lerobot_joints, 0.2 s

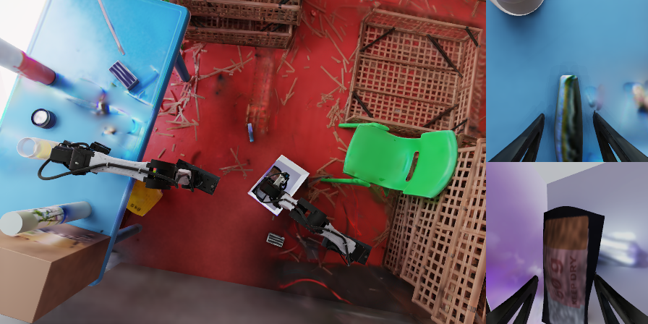R joints 78 159 82 6 16 91, 141 40 36, 32 26 -91, -23 -91 -34, 78. L joints 103 95 100 -77 6 15, -65 752 506, 2 33 -94, 100 -5 0, 65. Camera 91 190 1558, 6 3 -100, 41 -91 0
{"right_j1.pos": 77.6, "right_j2.pos": 159.0, "right_j3.pos": 81.8, "right_j4.pos": 6.2, "right_j5.pos": 15.8, "right_j6.pos": 91.4, "right_grip.pos": 85, "left_j1.pos": 103.1, "left_j2.pos": 95.3, "left_j3.pos": 100.3, "left_j4.pos": -77.1, "left_j5.pos": 5.9, "left_j6.pos": 15.3, "left_grip.pos": 70}

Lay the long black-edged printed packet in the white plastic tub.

{"right_j1.pos": 77.4, "right_j2.pos": 157.8, "right_j3.pos": 81.5, "right_j4.pos": 6.2, "right_j5.pos": 15.3, "right_j6.pos": 91.4, "right_grip.pos": 85, "left_j1.pos": 103.1, "left_j2.pos": 95.3, "left_j3.pos": 100.3, "left_j4.pos": -77.1, "left_j5.pos": 5.9, "left_j6.pos": 15.3, "left_grip.pos": 70}
